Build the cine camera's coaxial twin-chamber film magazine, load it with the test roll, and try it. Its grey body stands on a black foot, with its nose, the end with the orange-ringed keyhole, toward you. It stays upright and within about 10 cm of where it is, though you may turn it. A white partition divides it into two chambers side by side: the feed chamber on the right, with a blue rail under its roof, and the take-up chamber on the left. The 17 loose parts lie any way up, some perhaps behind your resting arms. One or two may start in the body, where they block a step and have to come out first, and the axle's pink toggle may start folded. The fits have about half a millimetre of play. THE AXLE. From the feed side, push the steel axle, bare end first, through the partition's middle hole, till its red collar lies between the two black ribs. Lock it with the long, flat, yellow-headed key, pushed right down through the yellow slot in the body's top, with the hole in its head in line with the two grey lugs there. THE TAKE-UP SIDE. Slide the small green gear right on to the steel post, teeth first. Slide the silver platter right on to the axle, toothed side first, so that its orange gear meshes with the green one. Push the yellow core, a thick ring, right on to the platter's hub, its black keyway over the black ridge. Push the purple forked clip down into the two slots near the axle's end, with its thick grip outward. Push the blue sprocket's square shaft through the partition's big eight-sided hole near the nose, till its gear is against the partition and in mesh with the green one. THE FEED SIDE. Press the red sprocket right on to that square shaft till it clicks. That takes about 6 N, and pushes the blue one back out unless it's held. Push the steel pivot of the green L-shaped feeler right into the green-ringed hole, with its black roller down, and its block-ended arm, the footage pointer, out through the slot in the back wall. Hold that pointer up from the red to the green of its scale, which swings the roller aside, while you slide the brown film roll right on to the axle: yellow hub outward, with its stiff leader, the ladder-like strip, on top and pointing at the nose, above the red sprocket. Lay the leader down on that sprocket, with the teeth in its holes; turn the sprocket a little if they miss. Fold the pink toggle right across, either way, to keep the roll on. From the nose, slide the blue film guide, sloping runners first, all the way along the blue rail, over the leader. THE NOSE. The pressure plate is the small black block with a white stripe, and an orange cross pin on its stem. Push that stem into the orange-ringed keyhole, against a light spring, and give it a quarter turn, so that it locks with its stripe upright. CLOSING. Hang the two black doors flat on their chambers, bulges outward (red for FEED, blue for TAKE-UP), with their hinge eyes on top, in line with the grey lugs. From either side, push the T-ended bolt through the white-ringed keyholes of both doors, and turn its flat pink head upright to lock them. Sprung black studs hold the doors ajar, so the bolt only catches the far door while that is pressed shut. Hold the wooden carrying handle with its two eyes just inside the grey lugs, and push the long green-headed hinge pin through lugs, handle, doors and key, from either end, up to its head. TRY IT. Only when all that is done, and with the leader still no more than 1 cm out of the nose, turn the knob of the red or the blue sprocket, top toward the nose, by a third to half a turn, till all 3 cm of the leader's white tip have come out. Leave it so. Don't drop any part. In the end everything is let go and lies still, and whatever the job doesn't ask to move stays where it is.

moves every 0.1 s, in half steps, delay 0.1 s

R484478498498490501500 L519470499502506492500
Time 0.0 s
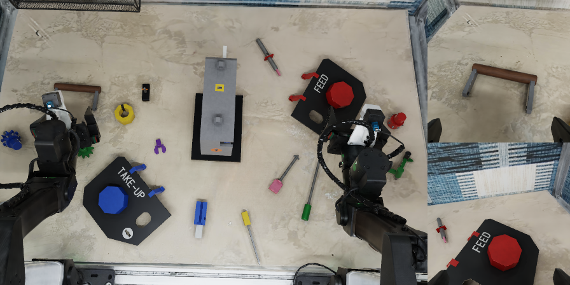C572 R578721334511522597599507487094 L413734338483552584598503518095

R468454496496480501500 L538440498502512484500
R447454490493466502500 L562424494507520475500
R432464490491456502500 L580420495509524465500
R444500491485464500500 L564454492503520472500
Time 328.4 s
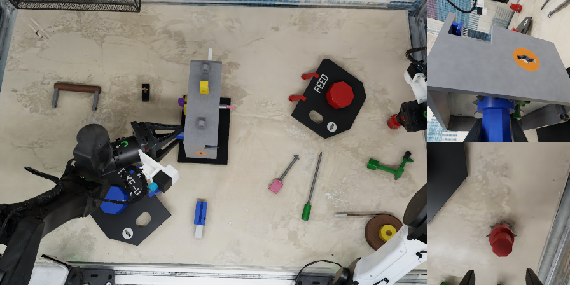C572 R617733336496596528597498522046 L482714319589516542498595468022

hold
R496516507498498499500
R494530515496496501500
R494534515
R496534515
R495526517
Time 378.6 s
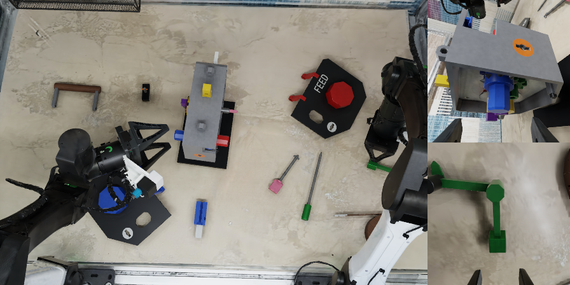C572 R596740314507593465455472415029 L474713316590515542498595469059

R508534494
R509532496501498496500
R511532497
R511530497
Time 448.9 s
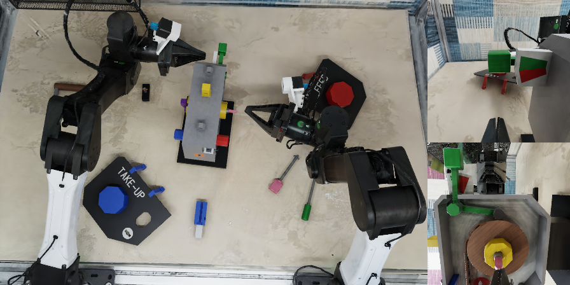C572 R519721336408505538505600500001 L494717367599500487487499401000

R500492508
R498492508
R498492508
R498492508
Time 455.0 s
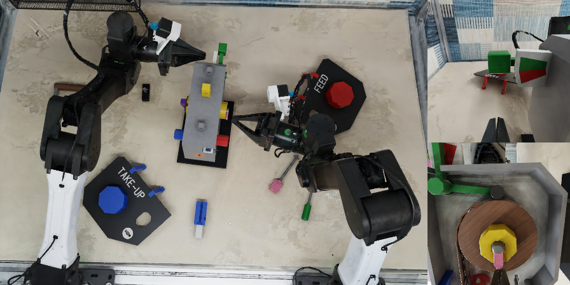C572 R512721329406505534504600497001 L494717367599500487487500401000

R524488502502508499500
R524486502504508499500
R529482501504508499500
R531480502506508500500
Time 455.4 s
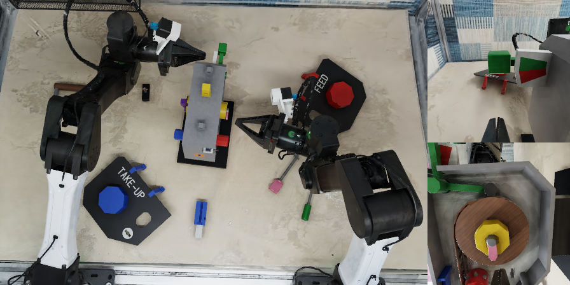C572 R514722328406506535505600495001 L494717367599500487487500401000

R524478502506506500500
R517480505508506500500
R513480506508506500500
R512480507509508498500
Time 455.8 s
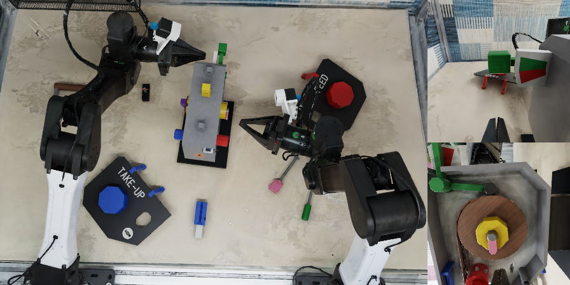C572 R515722328406506534504600496001 L494717367599500487487500401000

R512482507507508498500
R512482507506508500500
R512484507506508500500
R509494506502506499500
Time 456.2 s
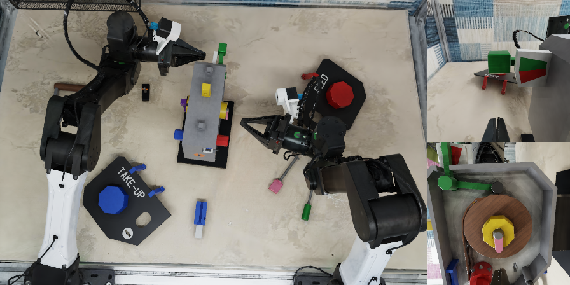C572 R516720328406505535504600498001 L494717367599500487487500401000

R505498505
R503498505
R501502504
R501502502
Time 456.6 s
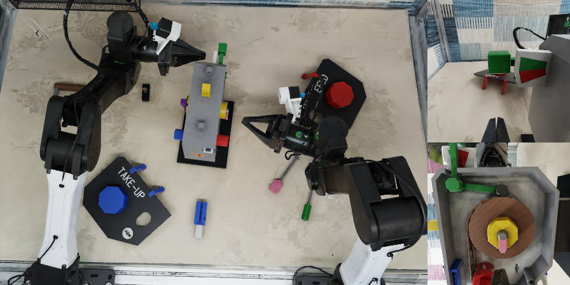C572 R517719328407505536505600499001 L494717367599500487487500401000

hold
hold
hold
hold
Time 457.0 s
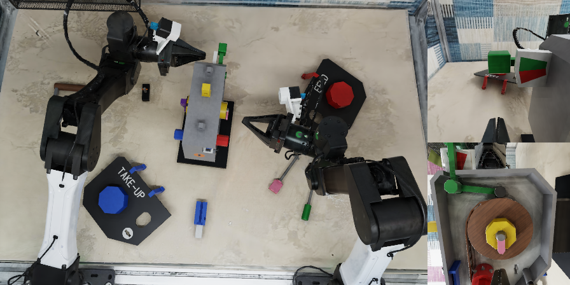C572 R517720328407505537505600498001 L494717367599500487487500401000

hold
R486500505
R475500510
R467500514
R464500517
R471504515
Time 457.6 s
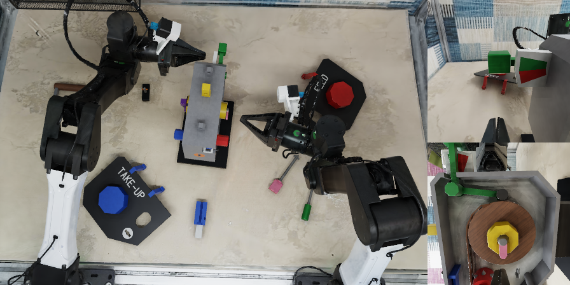C572 R514718330407505537505600500001 L494717367599500487487500401000

R476512512
R477518508
R473520507
R471520507
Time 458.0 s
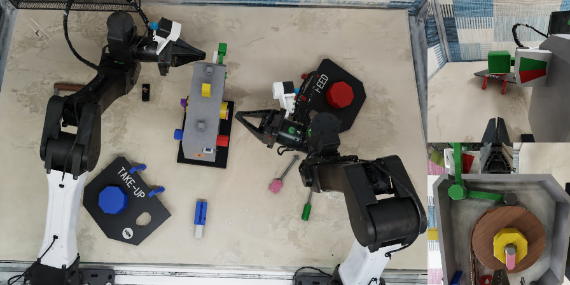C572 R512718331408504538505600501001 L494717367599500487487500401000

R473518507
R473518507
R480518507
R484518506
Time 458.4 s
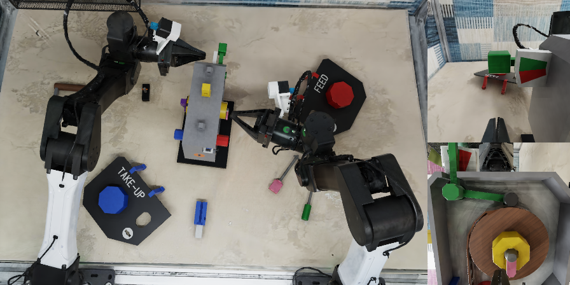C572 R509718331408504538505600501001 L494717367599500487487500401000

R488518505494500500500
R489518503
R489518503
R489514501
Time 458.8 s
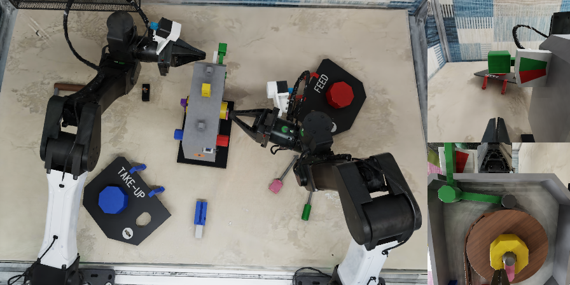C572 R509720331408505538505600500001 L494717367599500487487500401000

R493504502
hold
hold
hold
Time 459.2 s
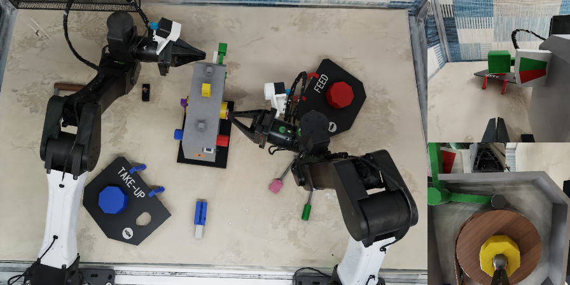C572 R508720332408506538505600498001 L494717367599500487487500401000

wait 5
R513498497
R524498494
R526498495
R530498489
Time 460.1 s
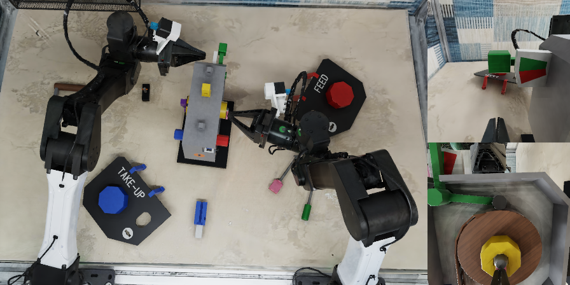C572 R509720332408505538505600499001 L494717367599500487487500401000

R535500487
R534502482
R528502481
R526500480
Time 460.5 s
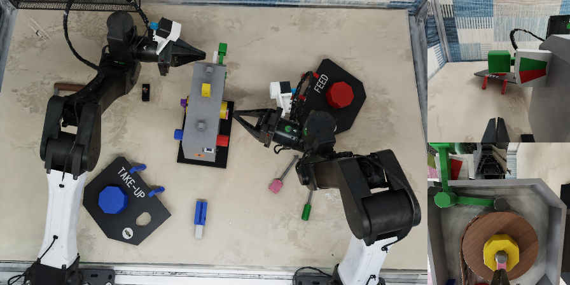C572 R512721332408505539505600498001 L494717367599500487487500401000

R526496480
R530494481
R530494479
R524490481
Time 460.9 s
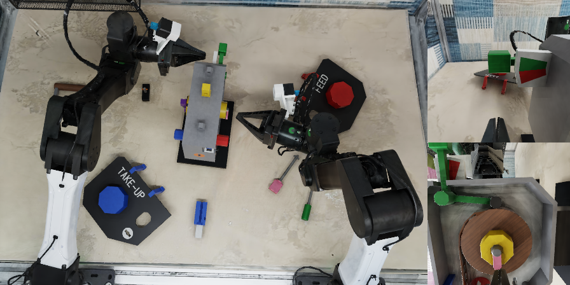C572 R514721331408505538505600497001 L494717367599500487487500401000

R519490482
R515488483
R514488485
R514488485
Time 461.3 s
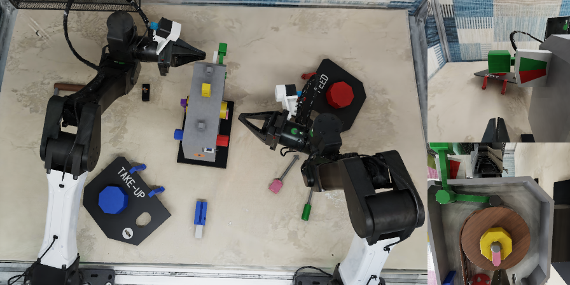C572 R515721331408505538505600497001 L494717367599500487487500401000

R514490485
R511490489
R506496493
R501502496
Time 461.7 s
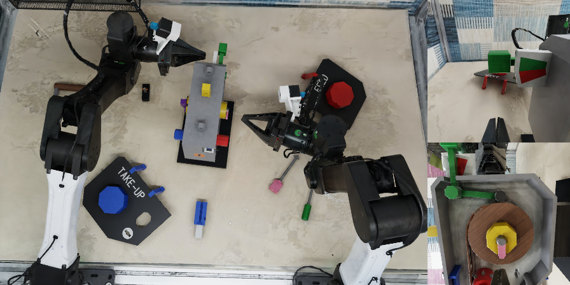C572 R516719329408505538504600498001 L494717367599500487487500401000

R501504498
hold
hold
hold
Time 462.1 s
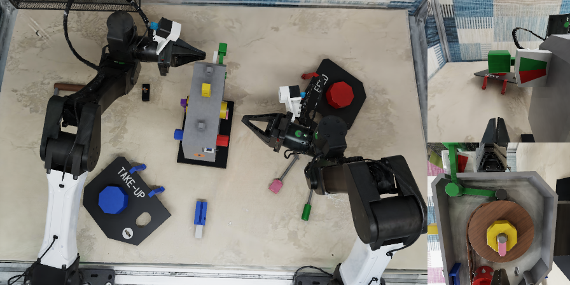C572 R516720329407505538505600499001 L494717367599500487487500401000

R493502512
R485502525
R481504539
R480506551
R477516539
R475524524492500498500
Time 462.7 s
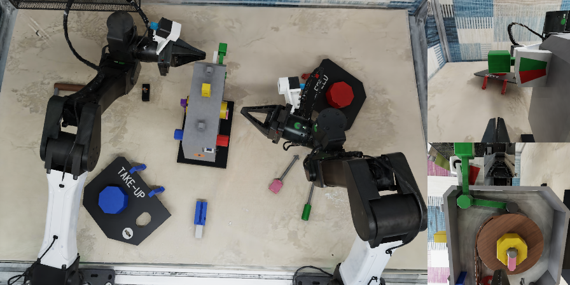C572 R515717335407503537504600502001 L494717367599500487487500401000

R475524516492500498500
R476522514492500498500
R481522516492502498500
R486520515494502498500
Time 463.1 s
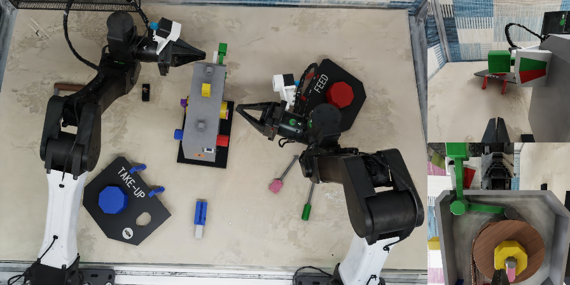C572 R513718335407504536504600502001 L494717367599500487487500401000

R490520508494504498500
R487520501494502498500
R487520494494502498500
R485520488494502498500
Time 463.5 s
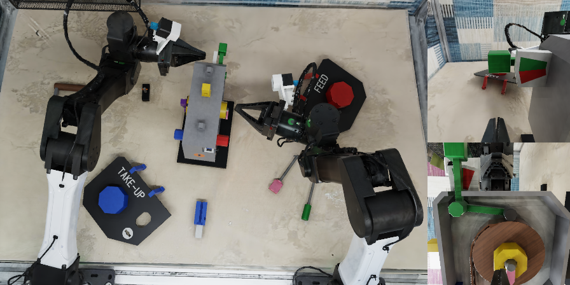C572 R512718335407504536505600501001 L494717367599500487487500401000

R486520484494502498500
R483512485
R486504492
R485498496
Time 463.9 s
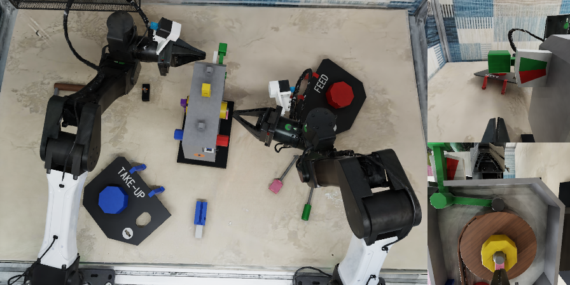C572 R511721332407506536506600497001 L494717367599500487487500401000

R484496498
R480496497
R478496496
R484494500
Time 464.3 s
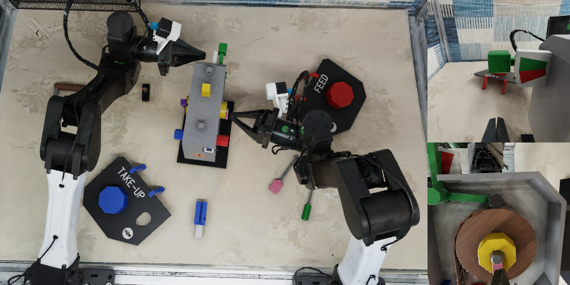C572 R509721331407506536506600498001 L494717367599500487487500401000

R489494501
R493494502
R493494502
R493494502
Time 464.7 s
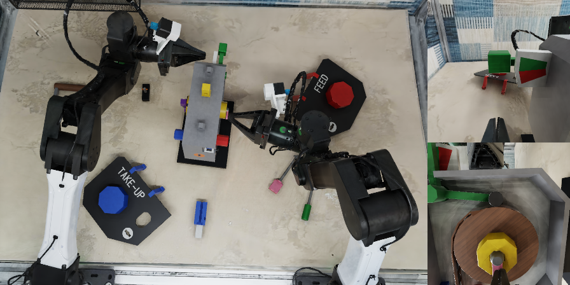C572 R508721331407506536506600498001 L494717367599500487487500401000

R493494502
R494496500
R496496501
R496496501
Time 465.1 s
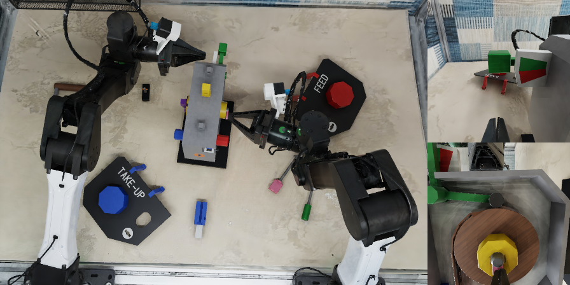C572 R508721331407506537506600498001 L494717367599500487487500401000

R496496501
R496496499
R496496499
R496496499
R496496499
R496496499
R498496499
R498496499
R498496499
R511496497
R524496496
R524496494
R533500494
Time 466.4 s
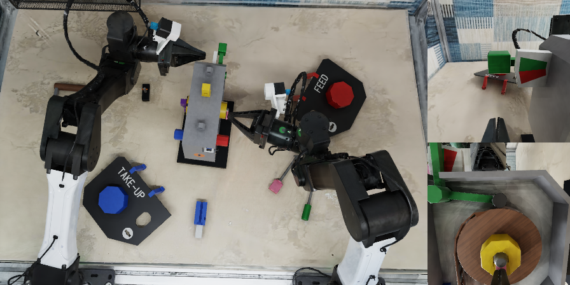C572 R508719331408505538505600500001 L494717367599500487487500401000

R537510491
R541516492494500498500
R536516495494502498500
R533514494
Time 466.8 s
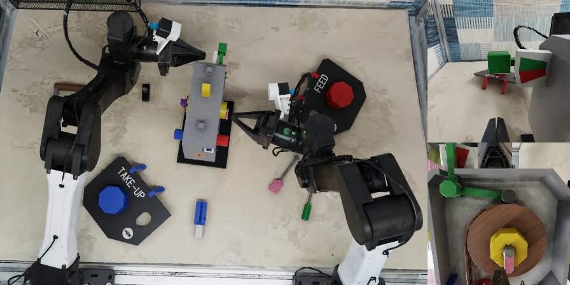C572 R511718330408504538505600501001 L494717367599500487487500401000

R533514492
R537514493494500498500
R539514494494500498500
R532514496494498498500
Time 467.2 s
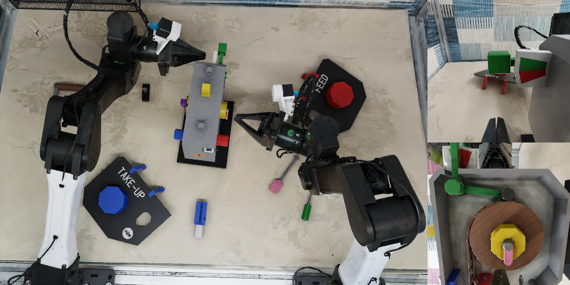C572 R513718329408504539505600501001 L494717367599500487487500401000

R526514495494498498500
R520516495494498498500
R519516497494500498500
R521516497494500498500
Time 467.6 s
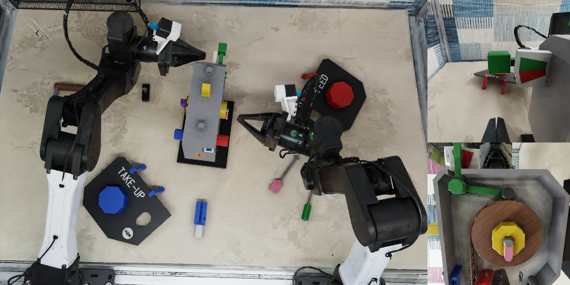C572 R514718329408504538504600501001 L494717367599500487487500401000

R521516499494500498500
R517514498494500498500
R509512498
R503512497
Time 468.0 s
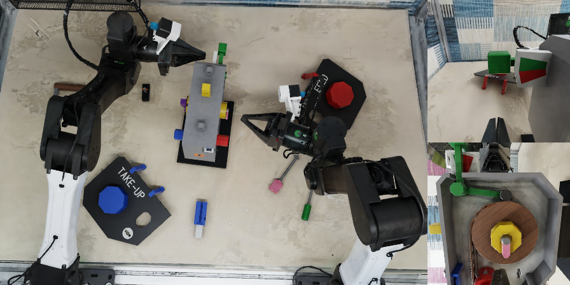C572 R516719329408504538504600500001 L494717367599500487487500401000

R501510498
R502508501
R501508502
R501506502
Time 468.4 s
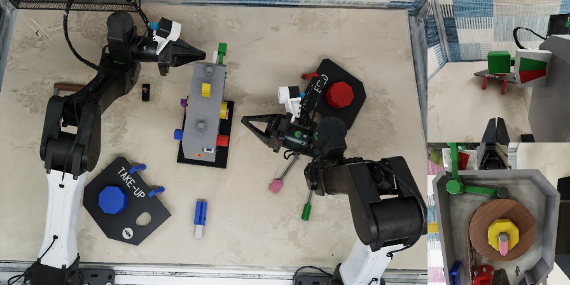C572 R516719329407505537505600499001 L494717367599500487487500401000

R499504502
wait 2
R488502505
R475504510
R467504514
R464504519
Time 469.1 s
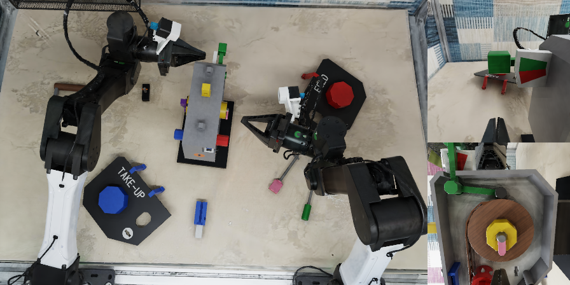C572 R515720329407505537505600499001 L494717367599500487487500401000

R472502519
R479502517
R480502513
R478502513
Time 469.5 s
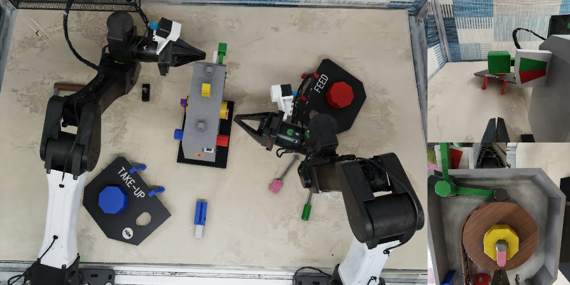C572 R512720330407505537505600499001 L494717367599500487487500401000

R476502512
R476500512
R476502512
R480502511
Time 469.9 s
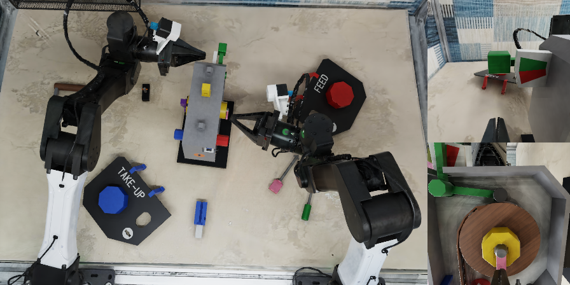C572 R509720330407505537505600499001 L494717367599500487487500401000

R486502513
R491500512
R491500510
R491500510
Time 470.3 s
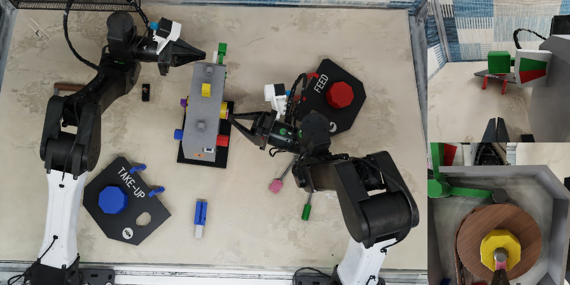C572 R508720330407506537506600499001 L494717367599500487487500401000

R491500510
R492500506
R495500505
R495500505
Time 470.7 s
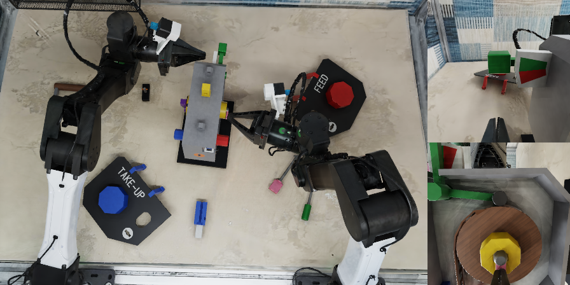C572 R508720331407505537506600499001 L494717367599500487487500401000

R495500505
R495498503
R496498501
R494498498
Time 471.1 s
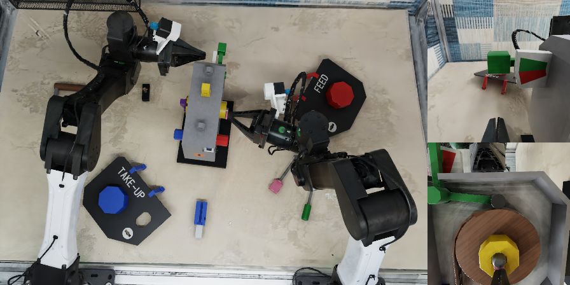C572 R508721332408506538505600499001 L494717367599500487487500401000

R494498498
R497498497
R497498497
R497498497
R497498497
R497498497
R497498497
